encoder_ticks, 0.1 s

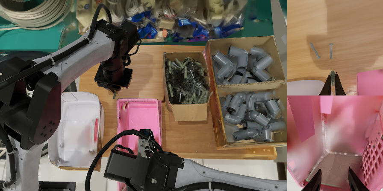R joints 77 97 64 -49 -3 73, 66 10 73, -2 15 -99, 7 -99 -16, 42. L joints -30 130 102 -71 4 -18, 334 102 29, -17 3 -98, -20 -98 0, 5. Camera 59 4 729, 35 1 -94, 2 -100 0
2921,3152,2780,1486,2018,2879,42,1704,3532,3207,1235,2094,1838,5

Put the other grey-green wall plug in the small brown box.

2921,3152,2780,1486,2018,2879,42,1683,3459,3253,1249,2126,1821,0
